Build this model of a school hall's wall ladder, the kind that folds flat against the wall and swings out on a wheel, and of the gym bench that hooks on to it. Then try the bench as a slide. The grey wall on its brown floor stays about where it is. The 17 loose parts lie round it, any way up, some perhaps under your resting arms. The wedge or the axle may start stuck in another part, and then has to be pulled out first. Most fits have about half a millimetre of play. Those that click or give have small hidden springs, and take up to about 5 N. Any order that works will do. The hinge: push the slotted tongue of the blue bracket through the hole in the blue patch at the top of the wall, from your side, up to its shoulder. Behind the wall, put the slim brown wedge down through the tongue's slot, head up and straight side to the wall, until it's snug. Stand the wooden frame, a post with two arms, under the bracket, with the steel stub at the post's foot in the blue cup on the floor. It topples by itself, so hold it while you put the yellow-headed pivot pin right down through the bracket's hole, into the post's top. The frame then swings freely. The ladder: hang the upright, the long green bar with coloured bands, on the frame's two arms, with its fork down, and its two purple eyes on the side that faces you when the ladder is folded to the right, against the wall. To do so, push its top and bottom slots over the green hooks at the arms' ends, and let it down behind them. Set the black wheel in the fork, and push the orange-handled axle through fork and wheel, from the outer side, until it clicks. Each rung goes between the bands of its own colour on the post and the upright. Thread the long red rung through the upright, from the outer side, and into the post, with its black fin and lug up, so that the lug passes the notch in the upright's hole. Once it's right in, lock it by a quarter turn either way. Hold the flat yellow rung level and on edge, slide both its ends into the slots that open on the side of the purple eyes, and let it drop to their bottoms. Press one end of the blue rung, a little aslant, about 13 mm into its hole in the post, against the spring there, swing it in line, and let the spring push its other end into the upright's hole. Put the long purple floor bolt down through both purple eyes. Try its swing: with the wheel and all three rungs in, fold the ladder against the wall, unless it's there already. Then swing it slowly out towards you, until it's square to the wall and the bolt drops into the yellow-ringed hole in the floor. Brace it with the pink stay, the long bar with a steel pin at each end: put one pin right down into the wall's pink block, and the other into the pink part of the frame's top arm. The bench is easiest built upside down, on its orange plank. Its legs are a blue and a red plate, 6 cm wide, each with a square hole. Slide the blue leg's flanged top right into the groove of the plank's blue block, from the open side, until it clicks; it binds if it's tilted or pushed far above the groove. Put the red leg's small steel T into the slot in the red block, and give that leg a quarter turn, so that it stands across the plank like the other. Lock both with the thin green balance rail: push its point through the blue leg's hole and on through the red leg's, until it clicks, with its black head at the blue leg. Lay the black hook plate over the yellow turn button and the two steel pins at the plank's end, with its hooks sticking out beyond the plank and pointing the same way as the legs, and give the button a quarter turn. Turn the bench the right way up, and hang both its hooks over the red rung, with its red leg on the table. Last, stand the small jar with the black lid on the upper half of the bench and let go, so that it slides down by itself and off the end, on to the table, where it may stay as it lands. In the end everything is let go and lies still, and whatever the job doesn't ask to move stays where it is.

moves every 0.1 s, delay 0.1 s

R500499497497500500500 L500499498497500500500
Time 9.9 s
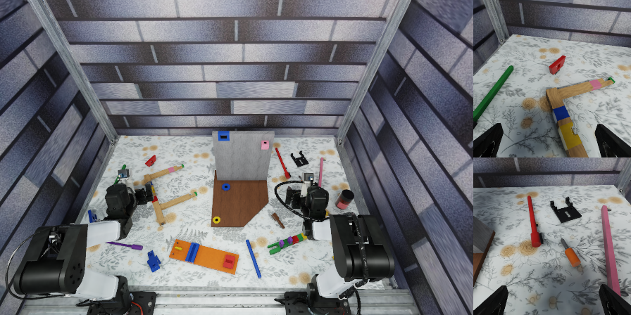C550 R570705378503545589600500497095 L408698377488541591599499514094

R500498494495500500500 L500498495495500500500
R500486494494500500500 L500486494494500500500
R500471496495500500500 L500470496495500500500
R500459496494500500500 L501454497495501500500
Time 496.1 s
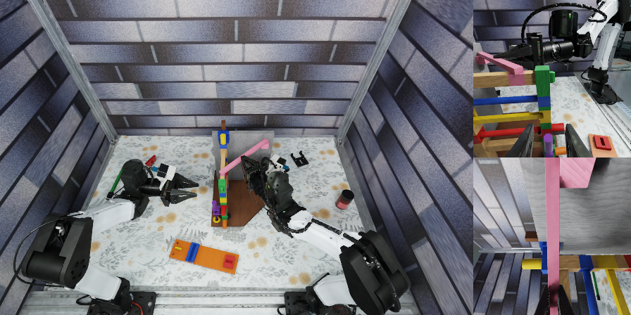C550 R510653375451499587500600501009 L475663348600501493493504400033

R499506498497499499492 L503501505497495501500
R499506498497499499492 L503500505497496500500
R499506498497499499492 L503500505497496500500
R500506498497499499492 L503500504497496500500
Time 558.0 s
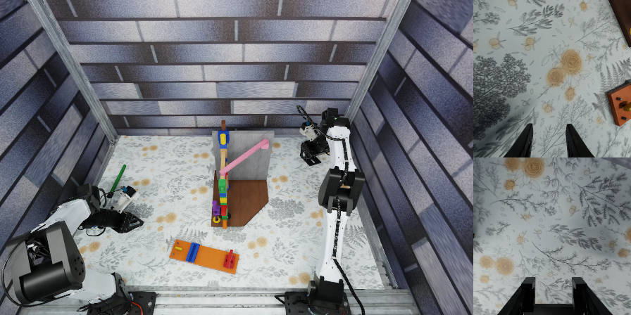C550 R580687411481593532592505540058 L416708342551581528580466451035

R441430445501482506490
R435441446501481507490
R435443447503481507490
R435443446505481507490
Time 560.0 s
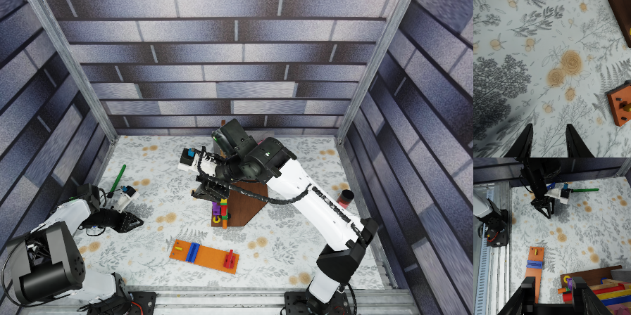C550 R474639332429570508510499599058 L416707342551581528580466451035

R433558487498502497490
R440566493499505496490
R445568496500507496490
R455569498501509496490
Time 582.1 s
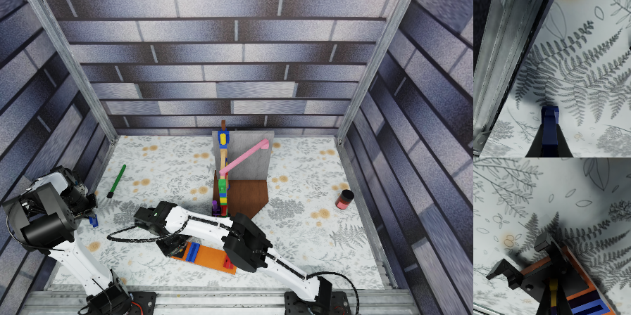C550 R455716320500600500579500561007 L365717350500600499588500548010

R504507499499534498494
R504507499499534498494
R504507499499534498494
R504507499499534498494
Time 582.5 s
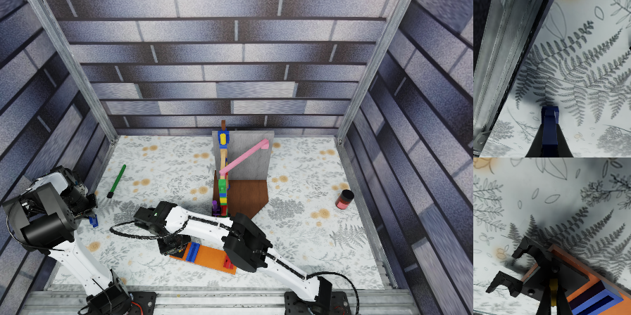C550 R455716320500600500594500534007 L365717350500600499588500548010

R504506499499534498494
R504506499499534498494
R504506499499534498494
R503506499499533498494
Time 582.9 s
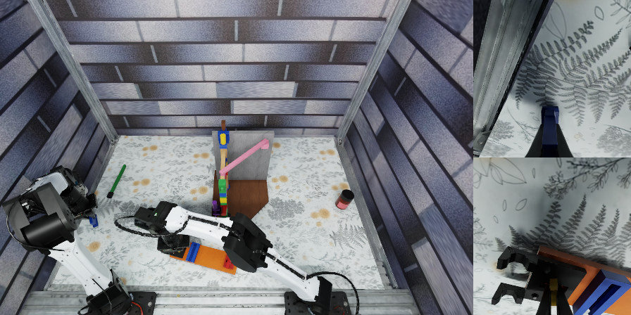C550 R455716320500600500600500504007 L365717350500600499588500548010

R503506499499528498494
R503505499499524498494
R502505500499518499494
R502505500499513499494
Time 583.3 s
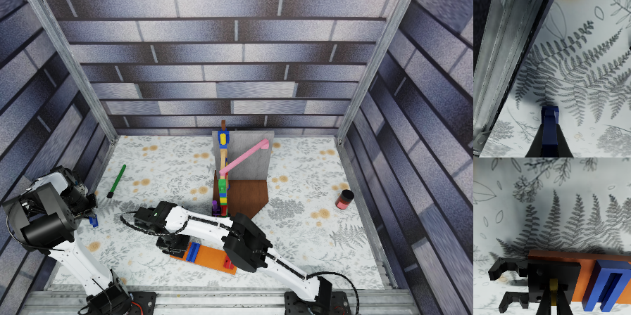C550 R455716321500600500598500480007 L365717350500600499588500548010

R502505500499508499494
R502504500500505499494
R502505500500504499494
R502505500499503499494
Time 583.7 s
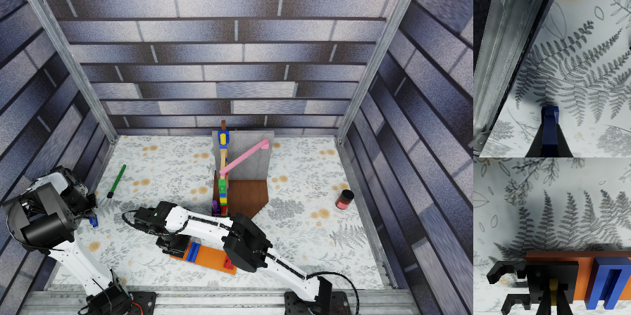C550 R455716320500600500597500476007 L365717350500600499588500548010

R502505499499503499494
R502505499499503498494
R502505499
R502505500
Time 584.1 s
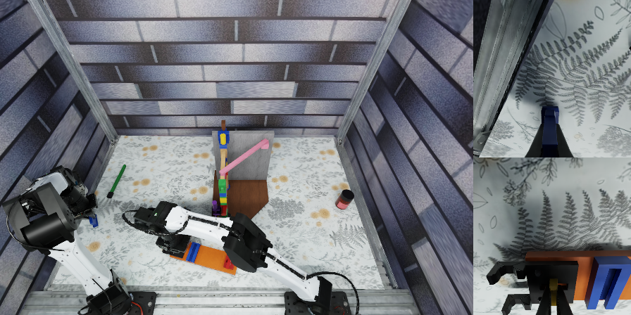C550 R455716320500600500597500475007 L365717350500600499588500548010

R501504500
R502504500
R501504500
R501505500
R502505500
R502505500
R502505500
R502505500
R502505500
R502505500
R502505500
R502505500
R502505500
R501505499
R501504499
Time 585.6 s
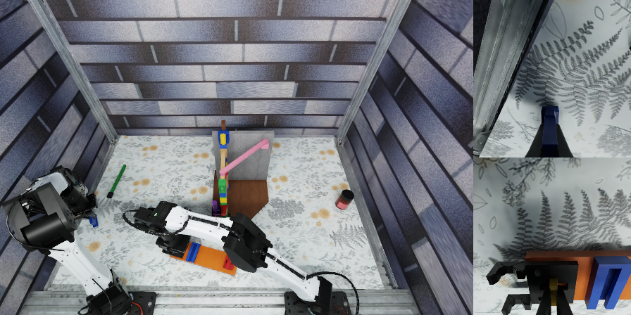C550 R455716321500600500596500473007 L365717350500600499588500548010

R501504499
R502504499
R502505499
R502505499
R501503500500500499514
R501501500500500500511
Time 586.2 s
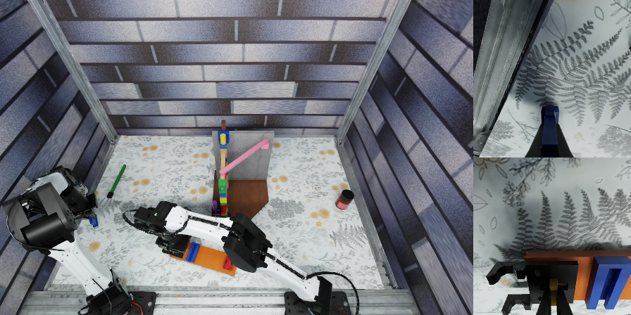C550 R454716321500600500596500473008 L365717350500600499588500548010

R501501500500500500509
hold
L501493498498500500490
L503485495497500499490
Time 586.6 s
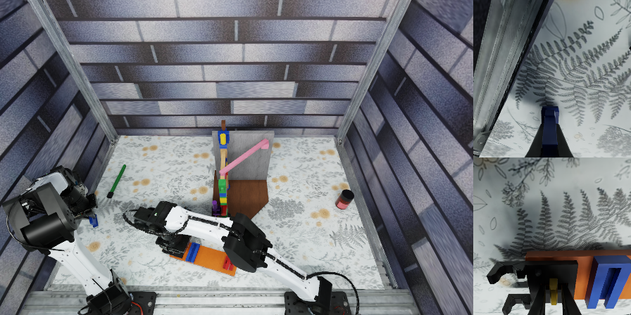C550 R454716321500600500596500472018 L365717350500600499588500548010

R504494498499499498500 L507476493496500498490
R508487497499499496500 L511470490495500498490
R505477496499495499500 L526469485491502497490
R502472496500491501500 L540468481489504497490
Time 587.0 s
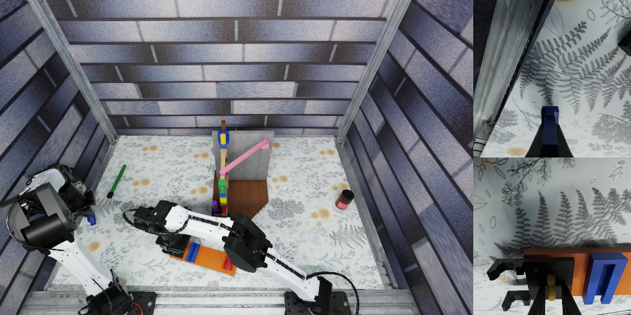C550 R455713320500600500596500472018 L366711349503600496588500548010

R508473490499482502500 L557467477487507498490
R514469484499474503500 L567466474485508500490
R527466478499466505500 L572468468485508503490
R531465476500460508500 L574473461485507504490
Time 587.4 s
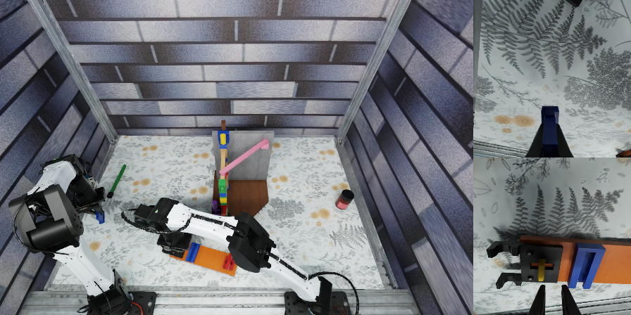C550 R461707317502600498599498490018 L385702347503599486593503536010

R537469477501457511500 L572477456488506506490
R537474480502456514500 L570478456491506509490
R539480483504456516500 L568482456497506509490
R539483487506456519500 L567486457502506509490
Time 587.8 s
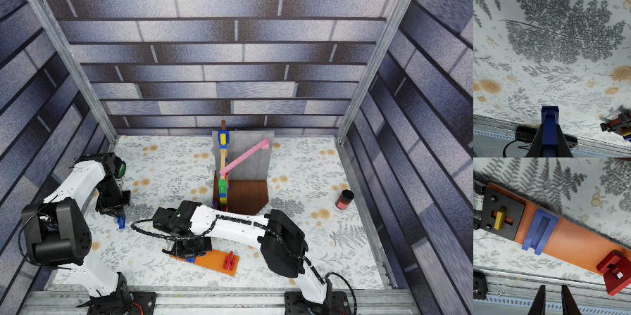C550 R479700309497600496596504529018 L410696338495598480597509522010

R537488490510457521500 L565493456506506506490
R536490493512458524500 L564498457509507504490
R532495496516458525500 L562507458510508499490
R529498498519459527500 L561513460511509495490
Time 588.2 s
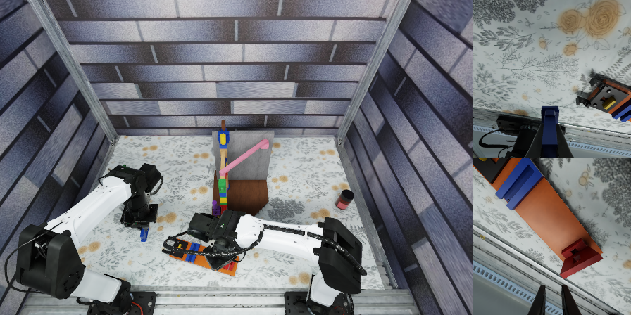C550 R497698304481598499576515563018 L434694325489599489599511505010

R522503501523461527500 L556519462510509493490
R517505503525463527500 L554522463508510491490
R506507506527468525500 L546525466506510491490
R498507509528472524500 L541526469505509492490
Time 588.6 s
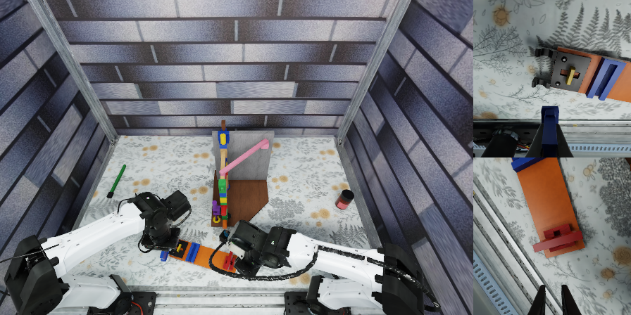C550 R511703302460591508548514586018 L451701312494600497599505486010

R490509510524478520500 L533525475504508493490
R486509512521483517500 L529524479503507493490
R482507511515488512500 L522524487502505496490
R481505509511491510500 L516524491501504498490
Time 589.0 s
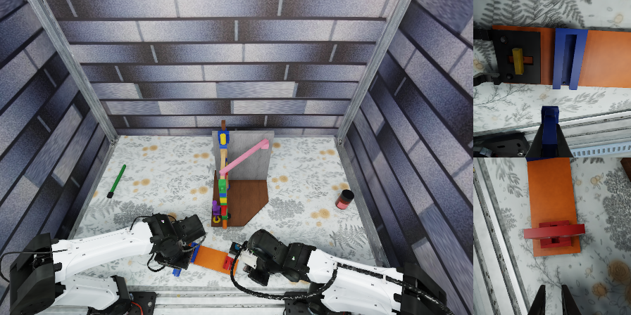C550 R513711303449584515532503595018 L461708304500600499597500474010

R482500508507494508500 L509519496
R485499506505496507500 L503513498
R488497504504497506500 L500508499500500500490
R490497503503497505500 L498507498
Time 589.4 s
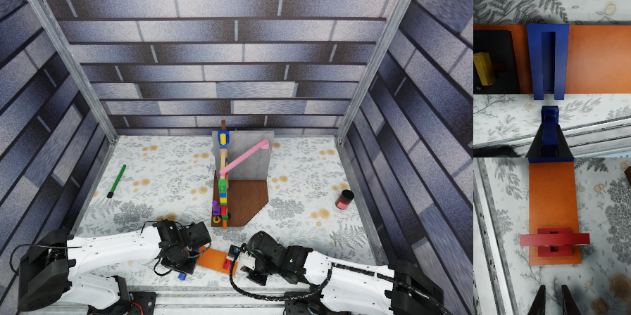C550 R511712305445582517529500596018 L464712304501600499596499472010

R491498502502497504500 L497506497
R492498502502497503500 L497505497
R492498501502497503500 L496504497
R492497501502498504500 L496504497
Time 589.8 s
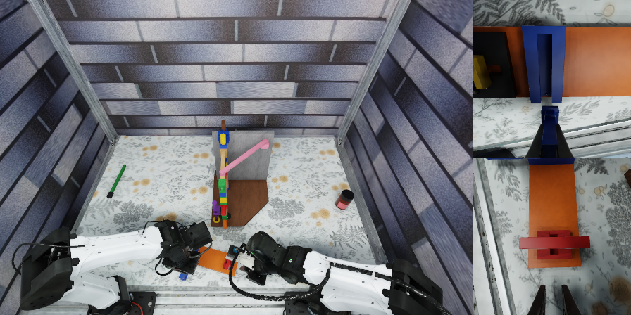C550 R510713305445582517528499596018 L464713304501600499596499472010

R492496502502498504500 L495504497
R493497502501498504500 L495504497
R493497502501498503500 L495504497
R493497501501498503500 L495504496
